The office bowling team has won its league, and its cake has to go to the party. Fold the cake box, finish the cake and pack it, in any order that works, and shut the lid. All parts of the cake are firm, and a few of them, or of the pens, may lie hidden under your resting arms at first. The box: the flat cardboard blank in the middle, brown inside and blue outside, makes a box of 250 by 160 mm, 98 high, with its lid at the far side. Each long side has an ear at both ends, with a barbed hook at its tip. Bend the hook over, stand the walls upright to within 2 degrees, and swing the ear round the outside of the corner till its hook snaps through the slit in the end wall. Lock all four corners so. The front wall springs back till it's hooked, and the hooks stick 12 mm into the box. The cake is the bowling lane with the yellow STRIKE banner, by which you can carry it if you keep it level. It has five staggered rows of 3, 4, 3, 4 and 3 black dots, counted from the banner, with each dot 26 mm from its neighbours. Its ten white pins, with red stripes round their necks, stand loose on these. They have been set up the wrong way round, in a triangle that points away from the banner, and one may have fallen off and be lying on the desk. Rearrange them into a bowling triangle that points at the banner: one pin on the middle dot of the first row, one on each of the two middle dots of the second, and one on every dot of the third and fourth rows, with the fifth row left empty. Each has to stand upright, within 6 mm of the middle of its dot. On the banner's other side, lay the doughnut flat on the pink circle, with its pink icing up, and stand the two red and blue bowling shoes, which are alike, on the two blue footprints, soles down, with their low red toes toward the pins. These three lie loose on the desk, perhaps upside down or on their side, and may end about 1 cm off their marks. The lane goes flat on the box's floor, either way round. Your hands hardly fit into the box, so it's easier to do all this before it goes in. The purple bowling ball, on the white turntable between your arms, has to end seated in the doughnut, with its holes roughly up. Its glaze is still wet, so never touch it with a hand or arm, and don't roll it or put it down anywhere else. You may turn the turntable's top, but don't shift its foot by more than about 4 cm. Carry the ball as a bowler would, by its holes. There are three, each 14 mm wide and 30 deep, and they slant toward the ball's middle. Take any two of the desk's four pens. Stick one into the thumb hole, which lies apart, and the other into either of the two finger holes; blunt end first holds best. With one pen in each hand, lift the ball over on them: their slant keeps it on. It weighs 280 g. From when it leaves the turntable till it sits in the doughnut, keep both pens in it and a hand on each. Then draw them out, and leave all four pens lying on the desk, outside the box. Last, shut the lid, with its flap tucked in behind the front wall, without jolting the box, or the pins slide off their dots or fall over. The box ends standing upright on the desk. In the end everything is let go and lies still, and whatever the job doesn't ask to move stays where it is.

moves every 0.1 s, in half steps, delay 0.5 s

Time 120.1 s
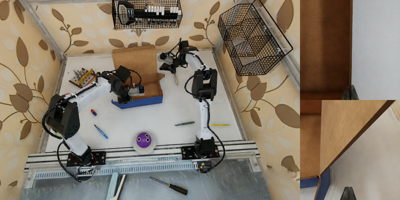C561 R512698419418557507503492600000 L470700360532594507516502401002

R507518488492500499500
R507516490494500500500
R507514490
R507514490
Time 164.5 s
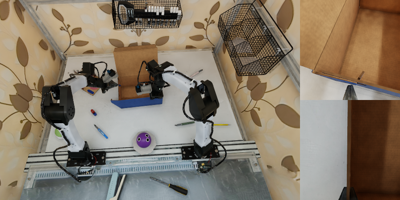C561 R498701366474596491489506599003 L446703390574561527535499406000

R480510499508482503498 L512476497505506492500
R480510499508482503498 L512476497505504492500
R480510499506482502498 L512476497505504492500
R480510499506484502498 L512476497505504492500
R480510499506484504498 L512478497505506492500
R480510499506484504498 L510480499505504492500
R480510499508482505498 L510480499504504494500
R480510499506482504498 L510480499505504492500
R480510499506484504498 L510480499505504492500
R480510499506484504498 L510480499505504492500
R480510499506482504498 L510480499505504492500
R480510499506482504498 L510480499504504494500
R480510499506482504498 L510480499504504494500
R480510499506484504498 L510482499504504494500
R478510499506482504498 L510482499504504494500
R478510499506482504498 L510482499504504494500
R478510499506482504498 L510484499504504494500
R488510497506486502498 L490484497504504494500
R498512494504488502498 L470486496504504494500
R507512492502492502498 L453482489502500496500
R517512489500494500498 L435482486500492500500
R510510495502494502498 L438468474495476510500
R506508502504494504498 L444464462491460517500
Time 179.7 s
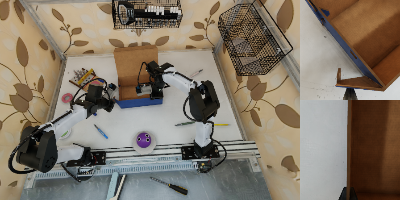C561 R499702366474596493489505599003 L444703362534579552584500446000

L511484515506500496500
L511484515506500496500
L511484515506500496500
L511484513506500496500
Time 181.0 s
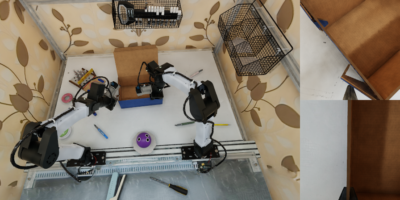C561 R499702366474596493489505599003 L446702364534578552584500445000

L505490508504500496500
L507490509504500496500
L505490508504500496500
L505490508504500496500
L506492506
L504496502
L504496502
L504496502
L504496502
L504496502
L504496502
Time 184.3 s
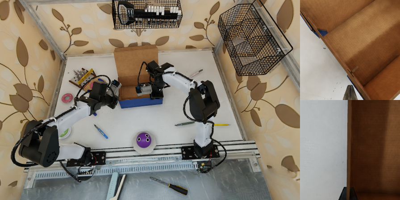C561 R499702366474596493489505599003 L449701367533577555585501447000

R472500494 L524496496498508494500
R472500494 L524496496498510494500
R472500494 L524496496500510494500
R474500494 L524496496498510494500
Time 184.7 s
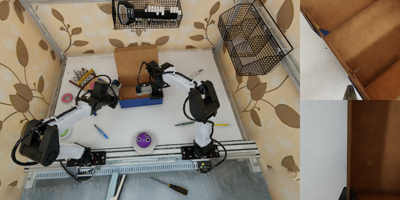C561 R499702366475596493490505599003 L449701367531577556586503449000

R474500494 L526496494498510494500
R474500494 L526496494498510494500
R474500496 L526496494498510494500
R474500496 L526496494498510494500
R474500494 L526496494498510494500
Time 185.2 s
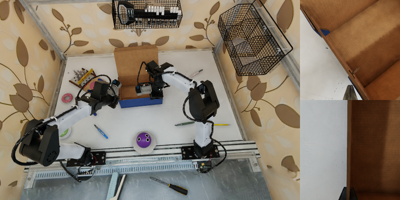C561 R499702366475597493490505599003 L448701367530577556586503450000

R474500496 L526498494498510494500
R474500494 L526498494499510492500
R474500496 L526498494499510492500
R474500494 L526498494499510492500
R482500497 L513492491498510494500
R488500497 L501488488498510494500
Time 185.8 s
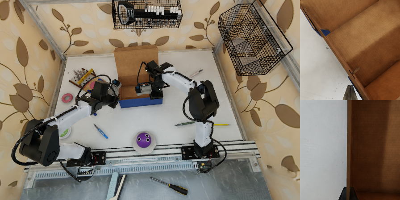C561 R499702366475597493490505599003 L448701367530577556586503450000

R488500497 L501488488498510494500
R494500498 L491486487498510494500
R498500498 L483482485500508496500
R500500498 L477482484500508498500
L477490484
L473500482496502504500
L465506480494500506500
L459506479493496508500
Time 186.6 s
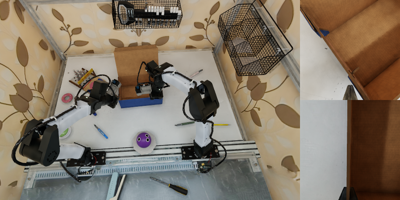C561 R499702366475597493490505599003 L448700367533577555585501448000

L455508479491496509500
L457514477489496511500
L461518477489496511500
L465518478489496509500
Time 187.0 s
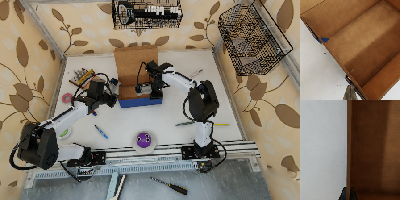C561 R499702366475597493490505599003 L449696367539573556583499444000

L469516478491496509500
L469516480491494509500
L471518480491494509500
L471520480489494509500
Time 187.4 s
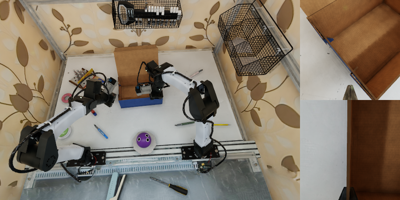C561 R499702366475597493490505599003 L447695367539573556583499444000

L471520480489494509500
L471520480489494509500
L469520480489494509500
L471520480489494509500
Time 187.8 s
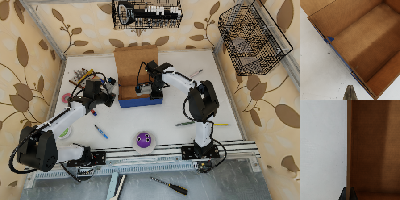C561 R499702366475597493490505599003 L446695367540572556582499443000

L473518480491496509500
L477516482491496509500
L477516482491496509500
L477516484493496510500
L477516484493496508500
L477514486493496508500
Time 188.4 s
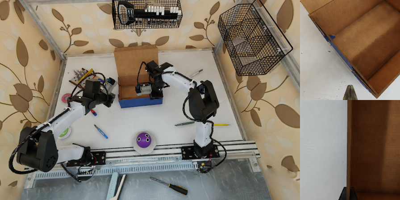C561 R499702366475597493490505599003 L446695367539573556583498444000

L477516486493496508500
L479516485493496508500
L479516485493496508500
L479516485493496508500
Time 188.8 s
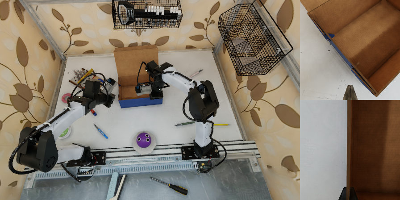C561 R499702366475597493490505599003 L445695366539574555583499444000

L479516485493496508500
L479516485493496508500
L479516485493496508500
L481516487493496508500
L485518489493496508500
L489518489494496506500
L491516491494496504500
L492514493496498504500
L492514493
L492512493
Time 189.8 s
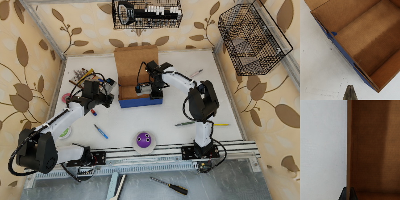C561 R499702366475597493490505599003 L444695366538574555583500444000

L492512493
L492512493
L492512493
L492512493
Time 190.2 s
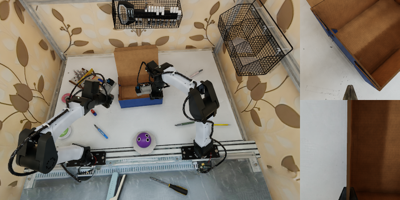C561 R499702366475597493490505599003 L444695365537575555583500444000

L494512494
L494512494
L496510496
L498506496
L498506496
L498506496
R500500498502500504498 L478488505496498502514
R500500500506502504498 L457472513496498502506
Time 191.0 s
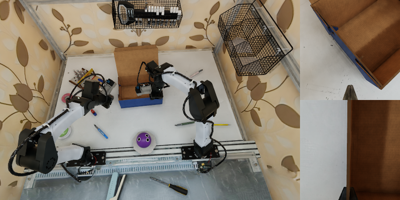C561 R499702366475597493490505599003 L443696365536576555583500445000

R500498500506502504498 L442468534496500502500
R498496502506502506498 L446466553498504500500
R498496502506502504498 L454480557496508500505
R498496502508504505498 L456496553490510501507
R498496504508504505498 L454496555490510501506
R498494504508504505498 L456490557492510499500
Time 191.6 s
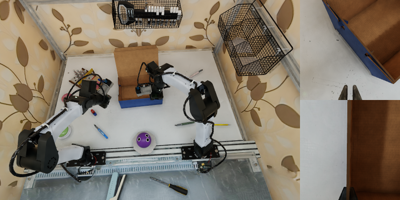C561 R499703366475597494490504599003 L437696366532578554585501448005

R496494504506504504498 L454490557494510500500
R494496506506504502498 L454492555492510499500
R492496505504504502498 L456494553492508497500
R485494509504506502498 L454494555492508497507
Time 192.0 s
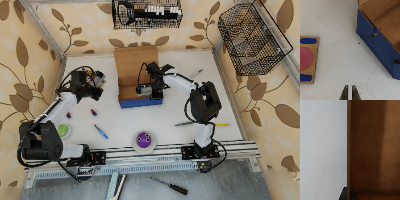C561 R499703366473596496490501600003 L426692375529579553586502450007

R479494511504506504498 L454496555492508497507
R475494512504508504498 L454498553490508497500
R465494516504508504498 L453500551488506497500
R457492519504508504498 L451504549484506497500
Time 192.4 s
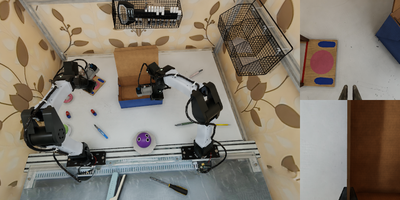C561 R499703366473596498491500600003 L416691385527581551586503449008

R454492523504506504498 L457504541484506495500
R457492521504506506498 L457514539482506495507
R462492522504506506498 L462522532480506495507
R467492518504506506498 L470524526482506493500
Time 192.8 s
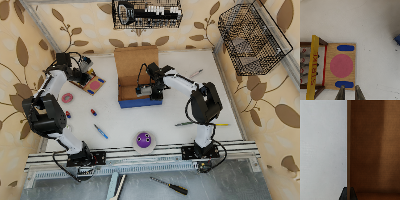C561 R498703365473596497492501600003 L405689395525583549586504449014

R471492516503504508498 L490540505485504491500
R475490514503504508498 L507550490487504491500
R475490514503502508498 L515552487489504491500
R475490514501504508498 L517554489489504491500
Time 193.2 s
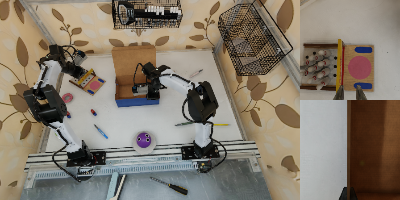C561 R493703366473596498494501600003 L395688404524586546586504449019

R475490514501502508498 L514546497493504491500
R479492515503502508498 L512534507498504494500
R483492515506502506498 L509528515502502494500
R485494517506502504498 L509524519504502494500
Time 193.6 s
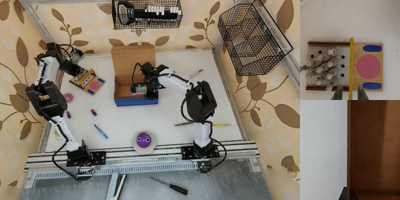C561 R492703367473596498496501600003 L391691406524588541586501449021

R487494517506502504498 L507520520504502494500
R487494519508502503498 L507516520504502494500
R487494519508502503498 L509518517502502494500
R487494519508502505498 L509520513500502494500
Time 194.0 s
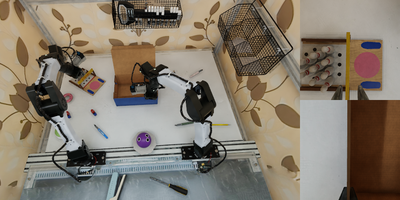C561 R491703367473596498497501600003 L391694405524588540586500448021

R489494519506502504498 L509522511500502494500
R489494517506502504498 L511522509498502494500
R489494517506502502498 L512522507498502494500
R489494517506502504498 L512524505497502492500
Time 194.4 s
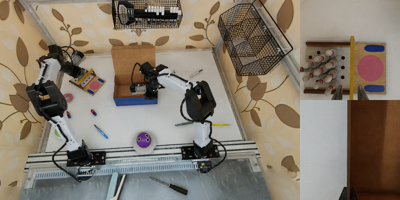C561 R491703367473596498497501600003 L391694407523587543585503448021

R489494517506502504498 L512524505497502492500
R489494517506502504498 L512524503497502492500
R489494517506502502498 L512524505497502492500
R489494517506502502498 L512524505497502492500
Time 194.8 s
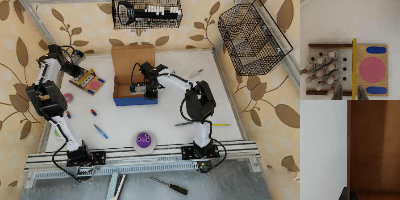C561 R491703367473596498497501600003 L390693408523587544585504448021

R489494517506502504498 L512524503497502492500
R491494517506502504498 L512524503497502492500
R491494515506502502498 L512524505497502492500
R491494515506502502498 L512524505497502492500
R491494515506502502498 L512524505497502492500
R491494515506502502498 L512524505497502492500
R491494515506502502498 L512524505497502492500
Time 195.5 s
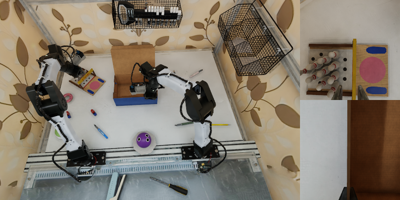C561 R491703367473596498497501600003 L390693408523587544585504448021

R491494515506502502498 L512522503496502494500
R491494515506502502498 L510514503
R491494515506502502498 L506502502
R493494514506502502498 L504500500
R495494512 L504500500
R495494512 L506500500
R495494512 L506500500
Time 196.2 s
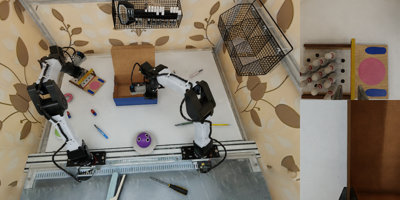C561 R491703367473596498497501600003 L391696409525587543585501448021

R495494512 L504500500
R495494510
R497494510 L504500500
R497494510 L506500500
R497494510 L506500500
R497494510
R495494510
R497494510504500502538
R497494510504502502538
R497492510504500502525
R499486508
R500482506506500502500
R500482506506500502500
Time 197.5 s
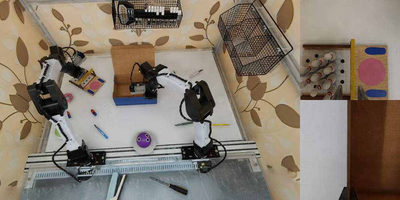C561 R490703368473596498497501600009 L391696409526587543585501447021

R500482506
R502482504
R502482504
R502482504
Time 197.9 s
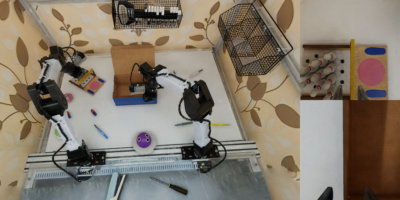C561 R490704368473596498497501600040 L391696409526587543585501447021

R502482504
R502482504
R502484504
R502482504
R502484504
R502484504
R502484504
R502484504
R502484504
R502484504 L500514496
R500484504 L500524494
R500484502 L500524494
R500488502 L498514502
R500492502 L497506508506500502500
R500494502 L497508508
R500494502 L498510506
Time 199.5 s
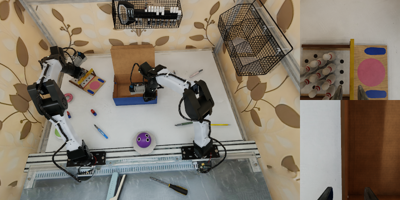C561 R490704369473596499497500600040 L391698408526587542585500448021

R500494502 L498504506
R500494502 L498506506
R500494502 L498510504
R500494502 L498512502
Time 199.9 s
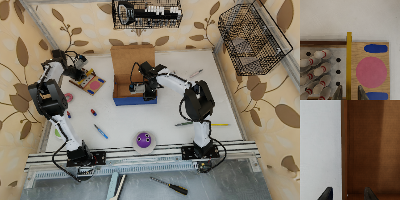C561 R490703369472596500497499600040 L392703407526587541585499448021

L498508502
L498502504
hold
hold
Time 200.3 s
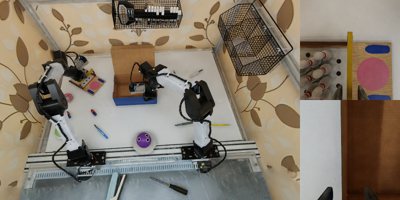C561 R490703369472596500497499600040 L392704408526587542585500448021

L498502502500500500495
L498502502500500500495
hold
hold
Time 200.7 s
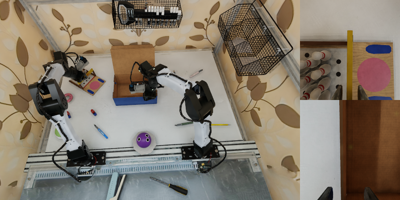C561 R489702369472596501498499600040 L392705408526587543585500448021

hold
hold
L498500502500500500494
L498498502500500500494
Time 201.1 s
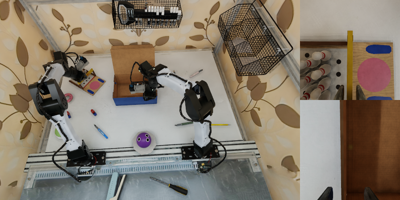C561 R489702369472596501498499600040 L392705408526587543585500448017

hold
L498496502
L498496502
L498494502
L498494502
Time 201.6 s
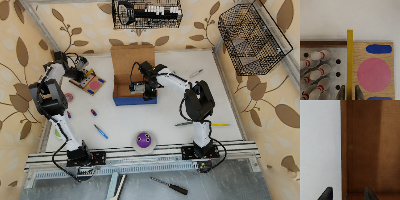C561 R489702369472596500497499600040 L392706408526587542585500448013

L498494502
L498496502
L498496502
L500496502
L500494502502500500489
L498496502502500500489
L498496502502500500495
L498496502502500500495
L500496502502502500495
L500496502
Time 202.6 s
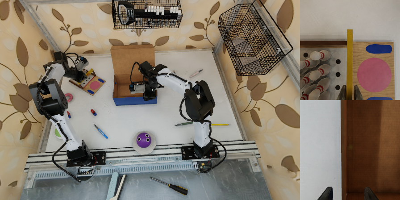C561 R489702369472596500497499600040 L392706408526587542585500448009

L500496502
L500496502
L500496502
L500496502
L502496502
L502496502
L502496502
L500496502
L500496502
L502496502
L502496502
L502496502
R500474498 L500494502
R500448496 L502492502
R514432493498508500500 L502486502
R531432484498516498500 L502480502
R560456472494532496500 L500470500
R576474467492544493500 L500460500
R590496468490554493500 L505446488502498500495
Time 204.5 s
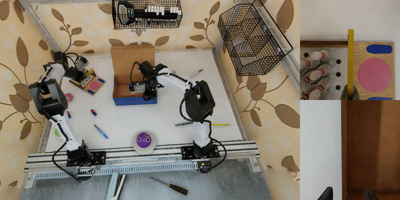C561 R489701369472596501497499600040 L392706408526587542585500448006

R592510470489558491500 L507432480
R588514474491558491500 L513418461504494502495
R582512479492558493500 L516402437504490502495
R557510488496544496500 L514406445508490503495
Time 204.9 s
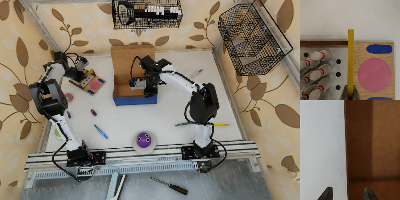C561 R492690367471596504504497600040 L392705407526587542585499447006

R557510488496544496500 L510402447512488505495
R561512486496546496500 L508406446512486505495
R553514485494540496500 L505426454510488505495
R559510486496544496500 L505422448508488507495
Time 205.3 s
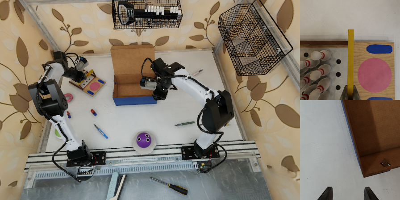C561 R507688362475597507529500596040 L393703404527588539585497448006

R563510482494546496500 L506418444510486507495
R555516482494538496500 L503430452507488509495
R561514482494542494500 L506426444507486509495
R566514478492544493500 L508424442507486509495
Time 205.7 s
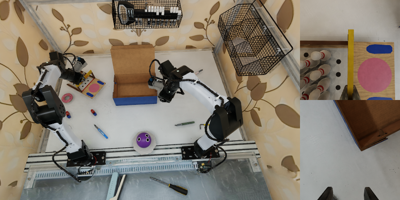C561 R516688359478597511548501588040 L396694395527588540587495451006

R557518480490538493500 L505438448505488508495
R563514480492542493500 L512436441506488506495
R565514480494544496500 L516438435508486507495
R555516482494538496500 L514450443506488506495
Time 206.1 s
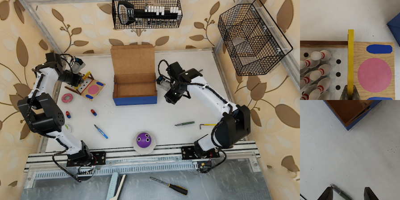C561 R525687357481597515564501577040 L398687387526587541589495455006

R563514482494542496500 L520450437505486508495
R565514484494544496500 L522450437505484508495
R555518484494538496500 L518462447505486508495
R559520484494540496500 L522464441506484506495
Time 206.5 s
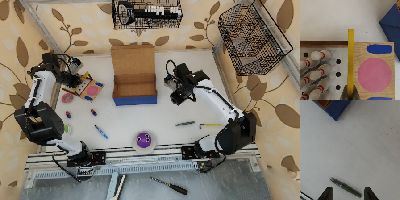C561 R533686355485597517577500564040 L400680379524587543591496458006

R561524484494540496500 L526468440505482508495
R549526485494534496500 L519474449505484508495
R532524478490522495500 L526476446506484506495
R512522471486508495500 L528478446508482507495
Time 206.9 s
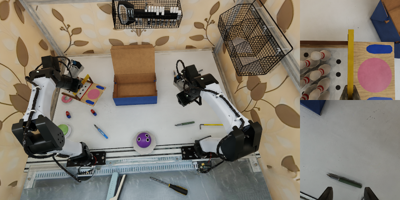C561 R543685354489597520588500548040 L405675370522587543592496462006

R506522474484504497500 L519484455505482508495
R503522478486504497500 L529482454508482507495
R501520484490504497500 L533484456507478509495
R501520490492504497500 L522488465507480509495
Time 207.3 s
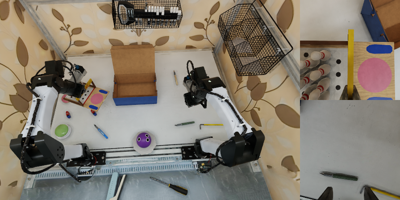C561 R551686352494597522595499531040 L412673361521588544593496464006

R501518492494502498500 L530484466510478507495
R501518492494502498500 L530484470510472507495
R501518492494502498500 L522488475510476507495
R501518492494502498500 L530486478510474505495
